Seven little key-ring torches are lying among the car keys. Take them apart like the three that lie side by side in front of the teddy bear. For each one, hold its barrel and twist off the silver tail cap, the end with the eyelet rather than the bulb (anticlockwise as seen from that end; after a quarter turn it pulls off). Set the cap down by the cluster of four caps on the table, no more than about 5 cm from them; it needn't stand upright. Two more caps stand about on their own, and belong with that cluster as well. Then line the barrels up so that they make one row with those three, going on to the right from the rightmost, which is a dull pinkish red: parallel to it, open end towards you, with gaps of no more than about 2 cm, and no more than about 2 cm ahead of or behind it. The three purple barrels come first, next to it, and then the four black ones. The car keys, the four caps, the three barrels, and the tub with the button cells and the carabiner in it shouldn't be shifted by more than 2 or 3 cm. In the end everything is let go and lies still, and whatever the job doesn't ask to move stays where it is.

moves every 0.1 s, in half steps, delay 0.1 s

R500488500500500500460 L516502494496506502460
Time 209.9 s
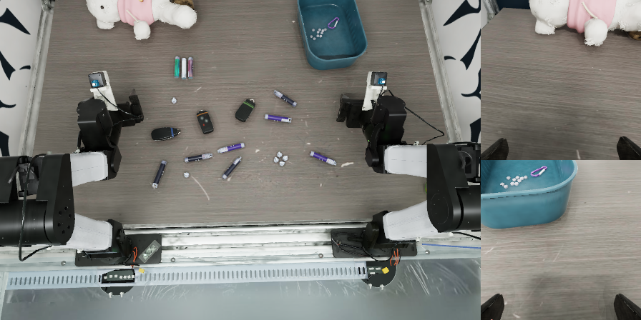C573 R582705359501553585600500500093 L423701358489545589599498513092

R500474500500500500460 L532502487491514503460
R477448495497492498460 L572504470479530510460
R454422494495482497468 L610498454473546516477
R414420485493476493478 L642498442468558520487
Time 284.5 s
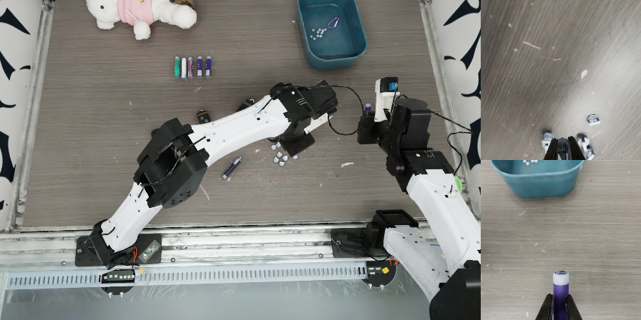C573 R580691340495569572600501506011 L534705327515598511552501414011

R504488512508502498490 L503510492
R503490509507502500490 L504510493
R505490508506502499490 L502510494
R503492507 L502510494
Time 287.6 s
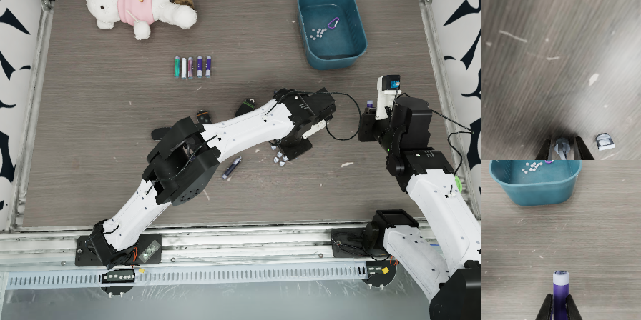C573 R580689342496567574600500505011 L533714326510599507551501414021

L512410508512500481500
R501498503 L513388509512500477500
R501496503 L512394508512500477500
L508416505509500482500
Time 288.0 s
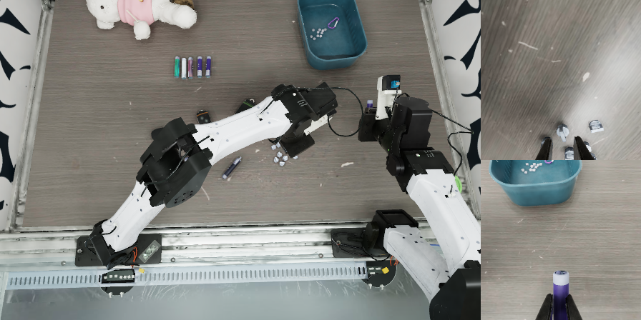C573 R580689342496567574600500505011 L534706327515598511551502414021

L506438502511506490500
L503448499513510494500
L495440504534532498500
L488426507558554499500
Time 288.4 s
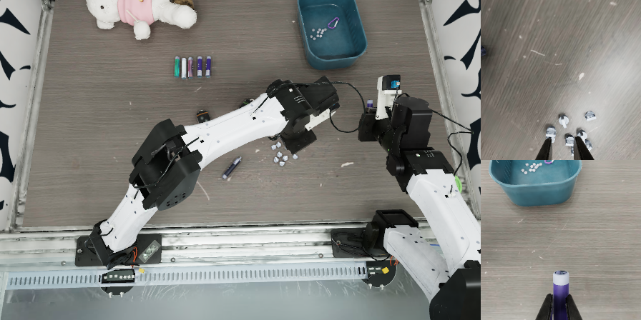C573 R580689342496567574600500505011 L535700328518597514550503413021

R485498505496500509490 L469418511583576508500
R467500507490500515490 L463414521600586514500
R421504516471502534490 L450414537612588525500
R376504523455502547490 L443414549620584532500
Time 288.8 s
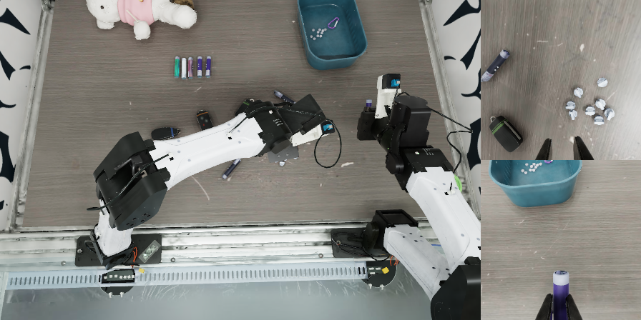C573 R578689343495568573600504504011 L526694326520591537515534407021

R346508522435510556490 L444414554617572540500
R334514514422516559490 L447412556613560542500
R329522504409526553490 L473418556593542533500
R330526495400532545490 L488430552572528525500
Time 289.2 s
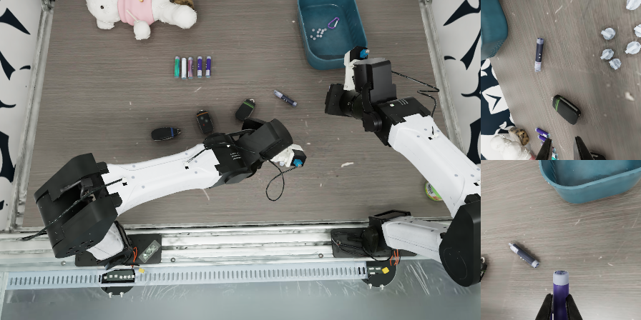C573 R554688352476581553596529498011 L513689330522570568470571436021

R339528484397536531490 L511446550548516510500
R353528474397536519490 L515464547532508502500
R396526462414532509490 L515478540519504496500
R434524451428524501490 L511494538512500496500
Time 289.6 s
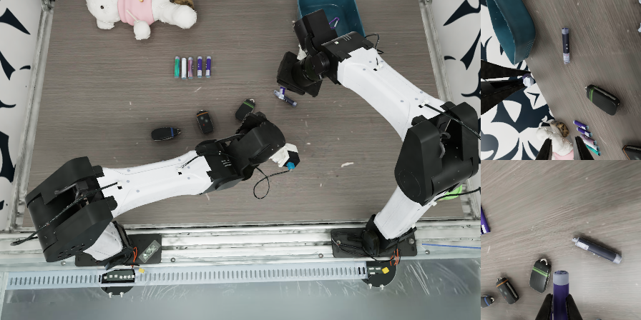C573 R526690359466591522587539472011 L514683336525557579457579457021

R477520443447516497490 L509498527509500497500
R496514450463510495490 L510492518508500495500
R505514456473504497490 L510484514507500493500
R501512465479500496490 L509484513505500492500
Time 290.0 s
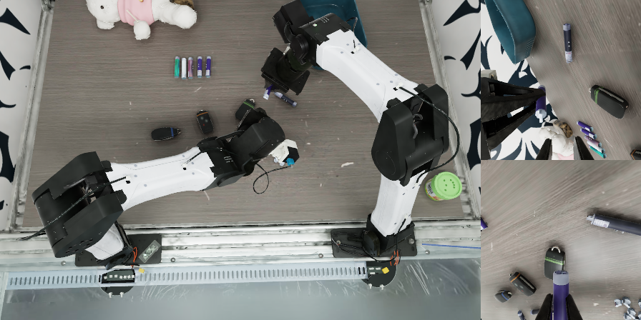C573 R520691357466594507584534457011 L514685338524556580456579458021

R500512471483498496490 L507484512505500492500
R499510476485498497490 L507486512505500492500
R499512476487498499490 L508486510505500492500
R499512476487496499490 L508486510505500492500
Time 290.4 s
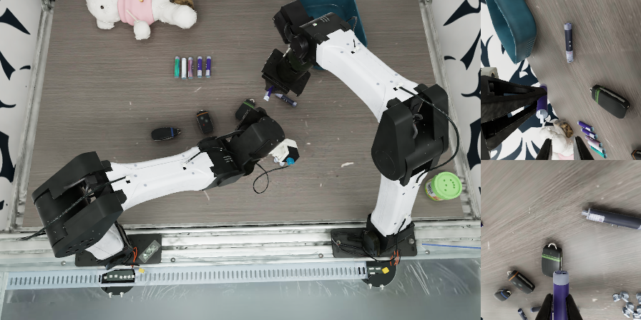C573 R521691356466594505583532455011 L514685339524555580456580458021

R499512476487496499490 L508486510505500492500
R499512476487496499490 L508486510505500492500
R499512476488496497490 L508488510504500493500
R499512476488496497490 L506488509504500493500
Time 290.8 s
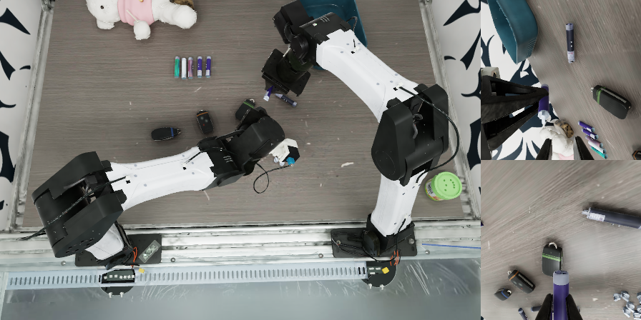C573 R520691356466594505583532455011 L514685339525555580456580459021

R499512476488496497490 L506488509504500493500
R499512476488496497490 L506488509504500493500
R499512476488496497490 L506488509504500493500
R499512480488496497490 L506488509504500493500
R498508484491498499490 L506490509504500493500
R498504492 L506492506
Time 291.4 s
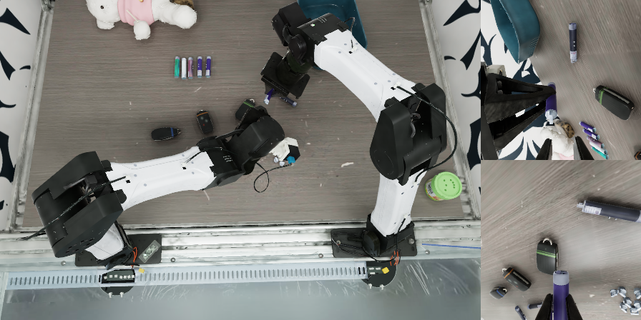C573 R520692353467595501584529454011 L514684339525554580457581459021

R500498496 L503496502
hold
hold
hold
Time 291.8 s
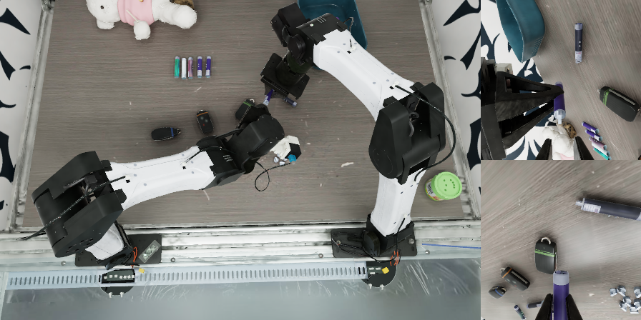C573 R520693353467594500584529454011 L515683340526552581459582460021

hold
R501500498 L509510513499502502522
R500500500 L515516524501502503522
L520520532501504503512
L524514532
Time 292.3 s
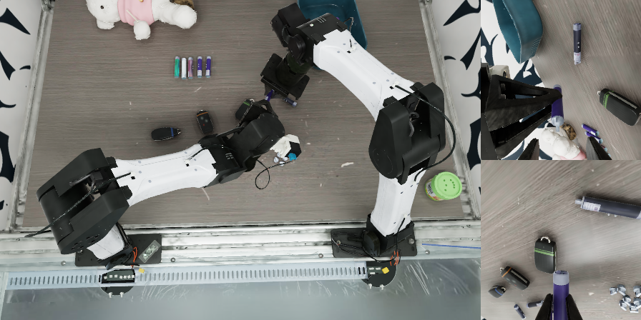C573 R520693353467594500584529454011 L516685342525553581457581460042

L520500520
L517490511
L511488505
L509490504
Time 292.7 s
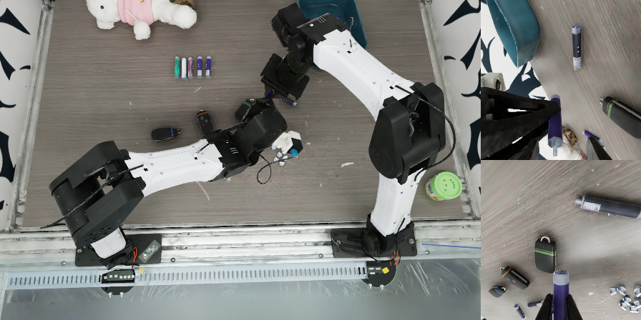C573 R520693353467594500584529454011 L517688345526553580456581461042

L508492503
L508492503
L508492503
L506492502
L506492502
L506494502
L506494502
L506494502
L506494502
L506494502
L506494502
L504496500
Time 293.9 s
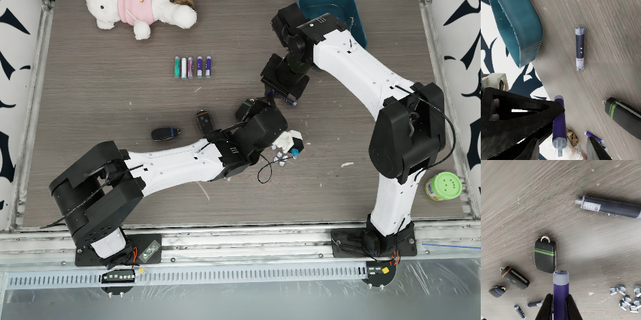C573 R520693353467594500584529454011 L518687345527553581457581461042

hold
hold
hold
L501502498499500502460
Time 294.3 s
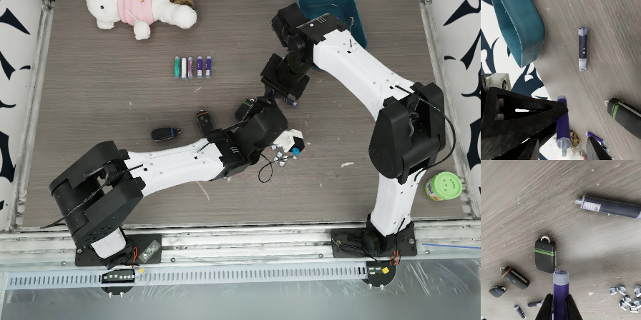C573 R520693353467594500584529454011 L518686345527552581457582461042

L503502499498502499460
L501502498498502499480
L503500499500502500491
L503498499501500498491
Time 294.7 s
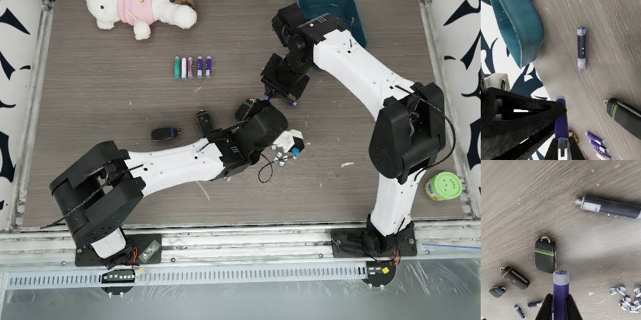C573 R520693353467594500584529454011 L518686345527553581457581461010

L500498500501500498491
L503498499494488480491
L503498499487478461491
L503498499475456427491
L503498499467440400491
L502498501457426378491
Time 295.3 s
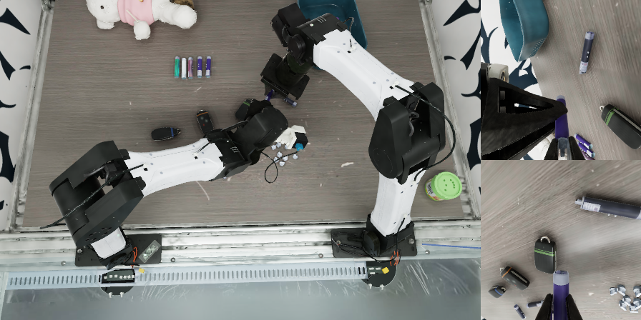C573 R520693353467594500584529454011 L518686345527553581478585452010

L502498501453418365491
L500498500451414359491
L498498499448412355491
L497496498449414360491
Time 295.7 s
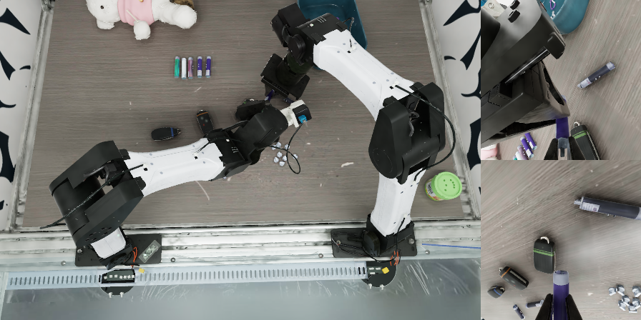C573 R521693353468595499584529454011 L518687345527552581548566442010

L496496495452418367491
L491490485464438401491
R496496500 L487484475473458431491
R494496498 L484474459485476460491
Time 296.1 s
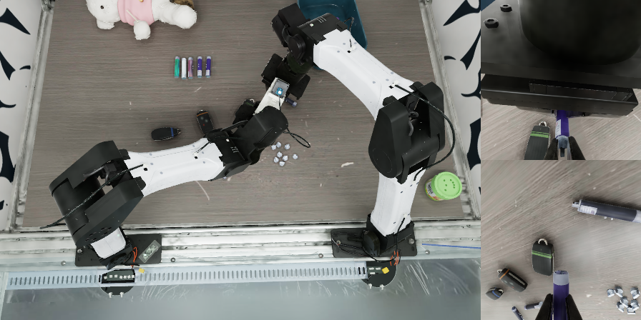C573 R521693353468595500584528454011 L518687345527552581591515460010

R496496500 L474466448491486477491
R489500514506498499490 L477466443494500491491
R481502530511496498490 L480472447494510498491
R457506560522488495490 L481510433489532510491
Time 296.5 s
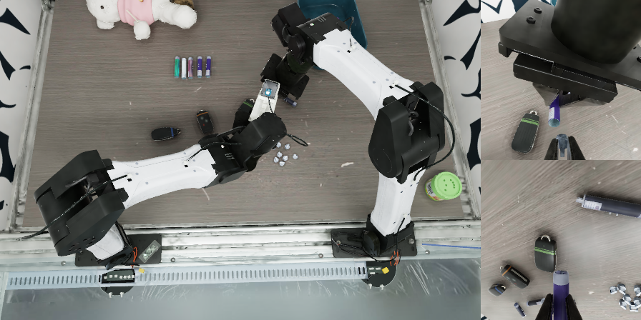C573 R520692353466594499584530455011 L518682339530552580594500465010

R439514584529482492490 L489546410484552518491
R426516600535478489490 L505584389484570521491
R423518605538476489490 L522600381486578517491
R424516603540476485490 L532604395491580511491
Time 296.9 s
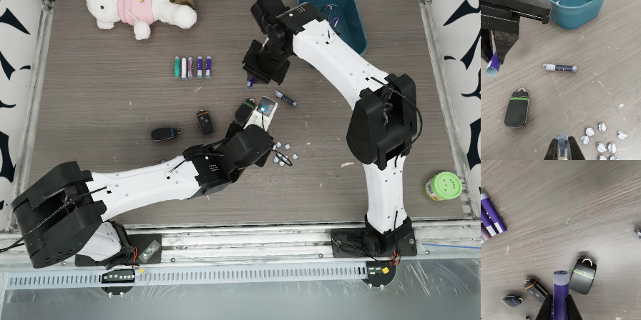C573 R507693366465593507587536465011 L516690327543560567583502445010

R425518602542476487490 L536594414494578501491
R428530589545476481490 L534568443498564496491
R432544575548474481490 L526550460500554496491
R456552550545476479490 L517516480504534493491
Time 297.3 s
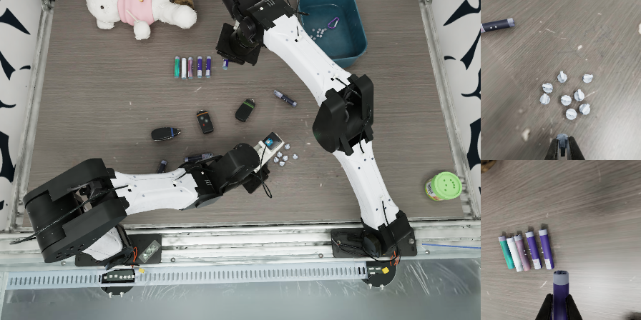C573 R492695381463590523590541484011 L519706315560567544559500420010

R472550537542480482490 L510500488504522493492
R489528531535488487490 L505500489502512497500
R497492534530494493490 L497506491500508500500
R494448539529498502490 L492510495
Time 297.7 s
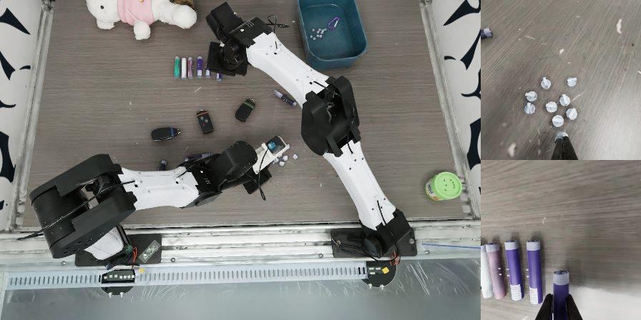C573 R487710382469591527594533498011 L522706314567564538551499414002

R496444533525500502490 L489510495
R501450524519500500490 L489510495
R504456519517500499490 L490510494
R504456519517502499490 L489510495
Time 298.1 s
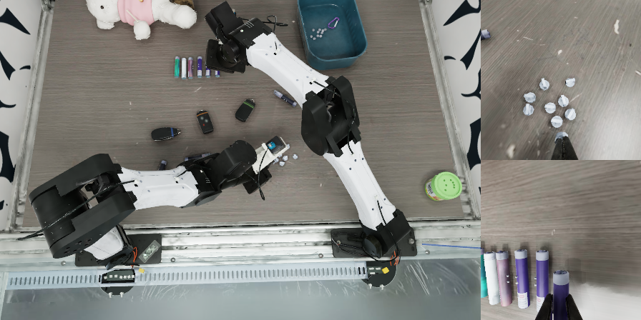C573 R486708384468589531594534500011 L522706314568563538550499413002

R503456518517502499490 L489510495
R505458518516502498490 L489510495
R504458517514502500490 L489510495
R505458515514502500490 L489510495
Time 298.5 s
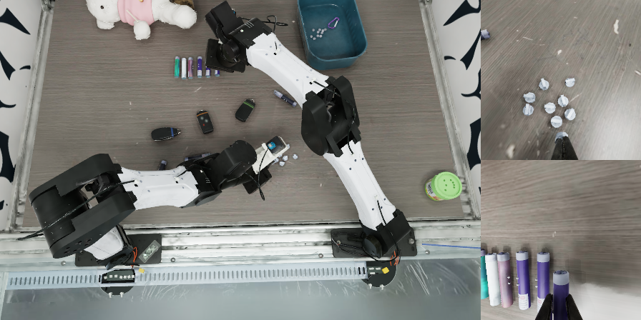C573 R486708385468589532594534500011 L522706314568563537549499413002

R505458515514500500490 L491510496
R505458515514500500490 L495506497
R505458515514502500490
R505460515513502499490
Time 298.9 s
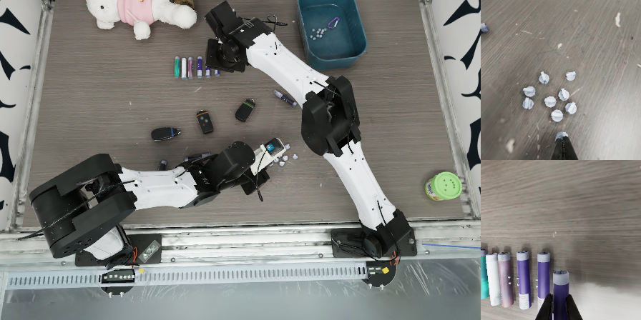C573 R486708385467589532594534501011 L521707313567564537549499413002

R505460515513502499490
R505460515513502499490
R505460515513502499490
R505460515513502499490
R503460514513500499490
R502464511512500500490
R500476507509500501490
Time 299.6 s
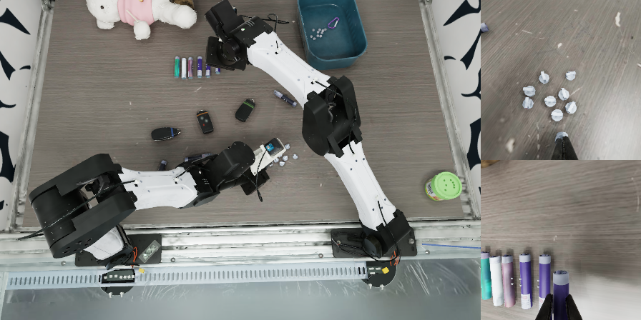C573 R487705386468588535594533501011 L521708313567564537549499413002

R500490504
hold
R500510500
R501510498
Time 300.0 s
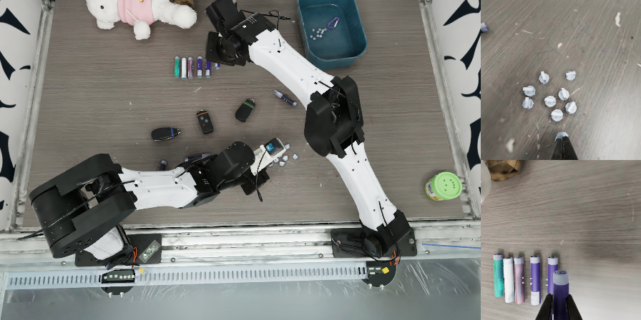C573 R487701387467587538594534502011 L521708313567564537549499413002

R501510498
R497520498 L500506500
R495530497 L503512499
R495544497 L502520501
R496554495 L502528501
R497554498 L501530498
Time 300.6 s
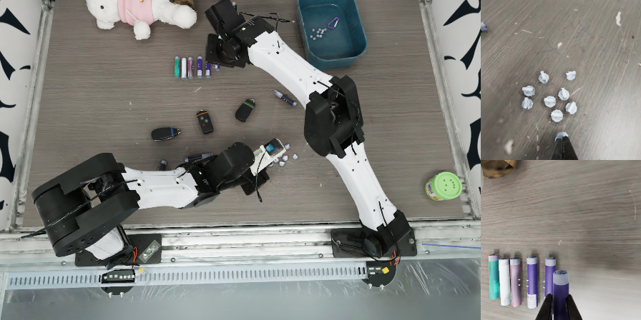C573 R487704386468587538594534502011 L521709313567564537549499413002

R496550500 L500528500
R495540504 L502520501
R496538502 L503518502
R496530502 L500516500
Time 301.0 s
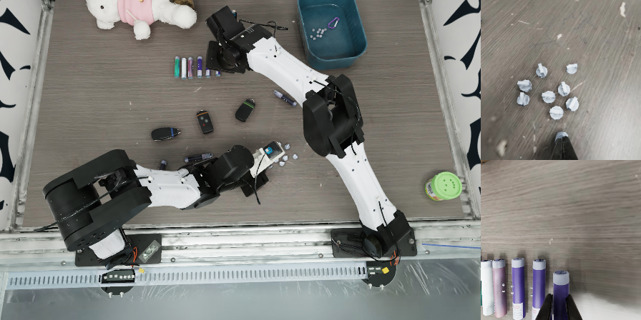C573 R487710386468587538594534502011 L521712313568564537549499413002

R498528499 L498516499
R498524499 L495518497
R499526497 L495518497
R500526496 L495516497
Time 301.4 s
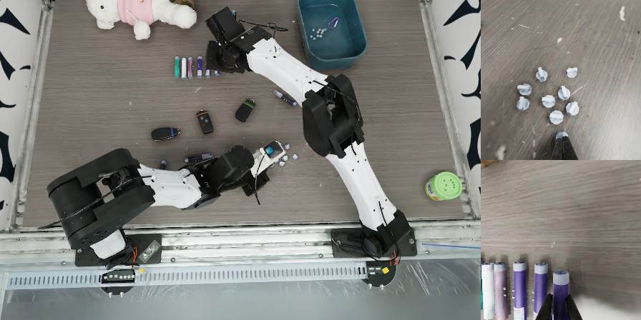C573 R486710387467586539594535502011 L522712314568562538549499413002

R500526496 L493518496
R500526496 L493518496
R500526496 L493518496
R500526496 L493516496
R500526496 L493518496
R500526496 L493518496
R500528496 L493516496
R502526494 L493516496498498506499
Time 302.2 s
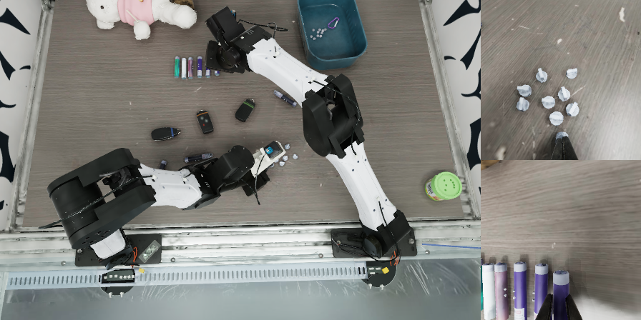C573 R486710387467586539594535502011 L522712314569562538549499413002

R502524494 L493518496498500506499
R502520497 L493518496497500505499
R501516498 L492516497497498505499
R501516498 L492518495497498505499
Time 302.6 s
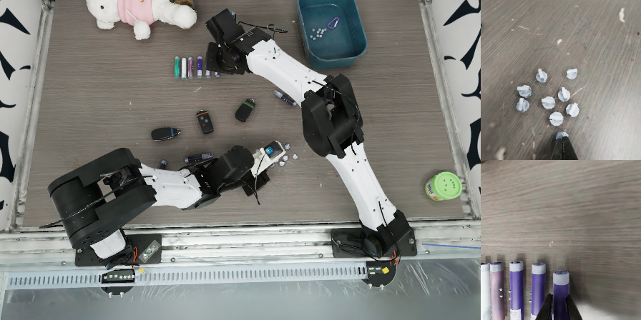C573 R486711387467586539594535502011 L522712314569562538549499413002

R501516498 L492518495497498505499
R501516498 L492516495497500505499
R501516498 L493516496497500508499
R501516498 L493518496497498508499
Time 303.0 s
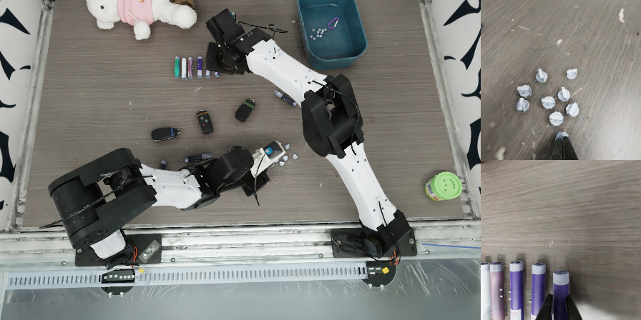C573 R486711387467586539594535502011 L522712314569561538549499413002

R501516498 L493516496496498507499
R501516498 L492516497496498507499
R502516497 L492518497496498507499
R502516497 L493516496496500507499
R501504498498500499514 L495504497498500503519
R499488502502500501509 L498490499500498500519
R495458504507500504507 L502474501502498497513
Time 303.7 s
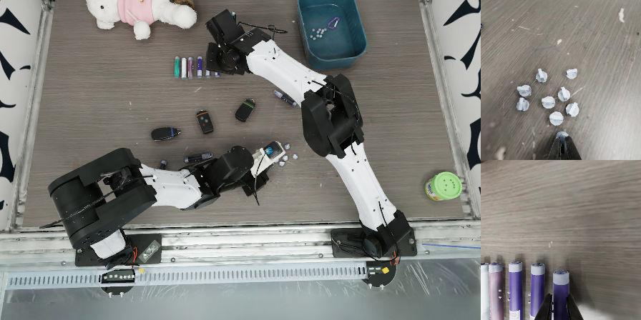C573 R486711387467586539594535502017 L522712314569561538549499413013

R493428507509500508500 L503456502505498492500
R492398509514500511500 L506434506509498487500
R491368511519500515500 L507418507511498483500
R492368509518500516500 L506430506510498485500
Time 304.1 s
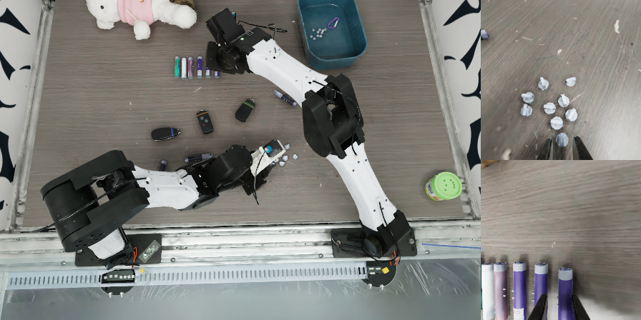C573 R486708387466585540593536503020 L523707314571558540549499413019

R494384506516500512500 L505446503506498490500
R496412502510502514500 L496458502498494499500
R498430499506506513500 L490456501494488506500
R517428466503520528500 L443454504485470516500
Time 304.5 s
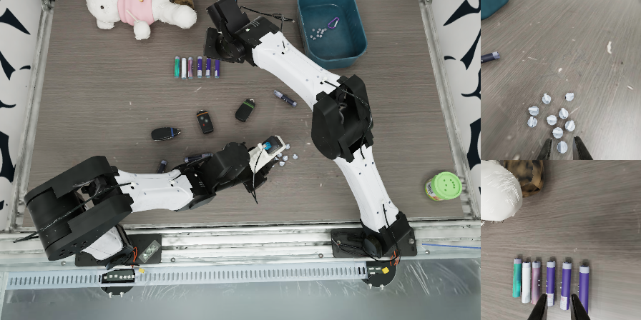C573 R485696388462580546591540505020 L523701315573554541550499413019

R533420433502534544500 L400456504478454524500
R548416400503540554500 L351478499472450529500
R541398400511542564500 L322504500467448533500
R538404401513540565500 L302534497464450534500
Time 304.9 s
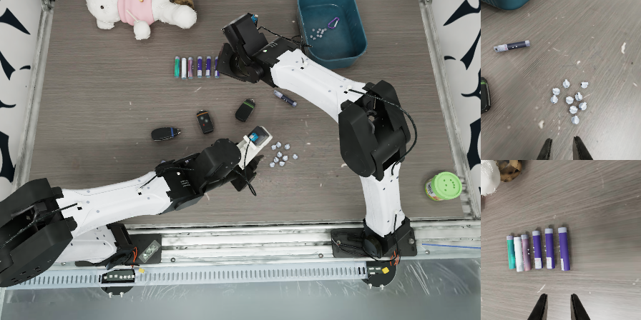C573 R494693372460579547586549491020 L510692315562561549563497423019

R542418401509538563500 L293556488462452537500
R546430399505536563500 L297564479461456534500
R550436397503534562500 L305560474461460532500
R547440402503532559500 L321562471458460528500
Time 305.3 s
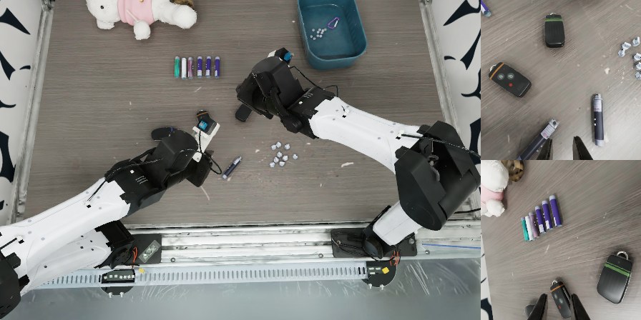C573 R505687351451568555570568478020 L479696317539575553582497444019

R543442411499530557500 L339566465454460527500
R529448440499524547500 L390564465456468524500
R521458464500520538500 L430556465461474520500
R509470487500514526500 L467538469472486513500
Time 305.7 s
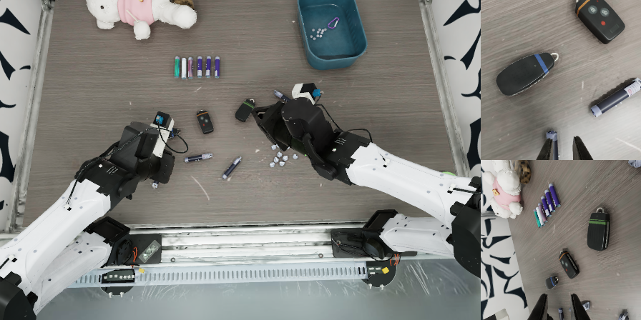C573 R512682335444556561550582471020 L456704315518588544594498466019

R505482496499510516500 L482516479484490506500
R501482503501506510500 L490500489493494503500
R500484504502504508500 L491498492494494501500
R498484503503504507500 L491498492496496502500
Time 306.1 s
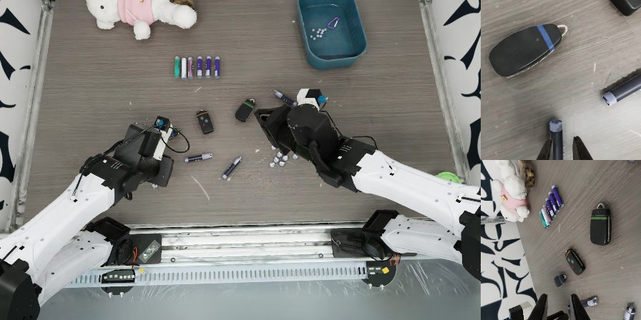C573 R513681334443553563544584468020 L454707313514592538595499468019

R499484502503502507500 L491498492496496502500
R499486502501502506500 L493498493496496502500
R499486502501502506500 L493498493496496502500
R499486502501502506500 L491498492496496502500
R499486502501502506500 L493498493496496502500
R499486502501502506500 L493498493496496502500
R499486502501502506500 L493498493496496502500
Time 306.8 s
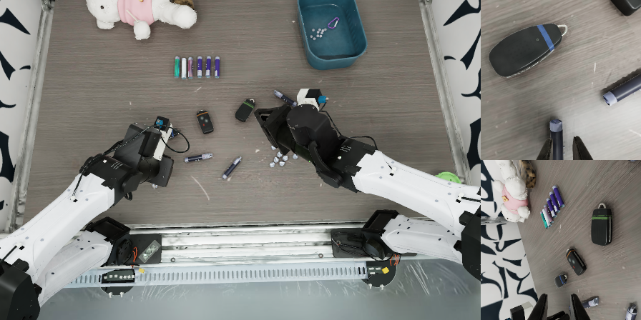C573 R513681334443553563543584468020 L454707313514592538595499468019

R501486503 L493498493496496502500
R501488503 L491498492496496502500
R499492502 L493496493
R499494502 L495494497
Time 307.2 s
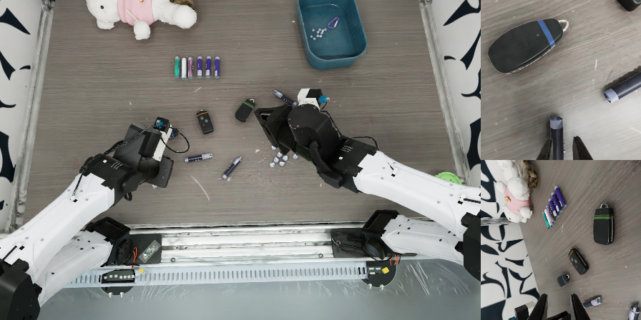C573 R513680334443552563542585468020 L454708312514592536595499468019

R499494502 L496494500
R499494502 L496492502
R499494502 L498492503
R499494502 L498492503
R499494502 L498492503
R499494502 L498492503
R499494502 L498492503
R499496502 L498492503
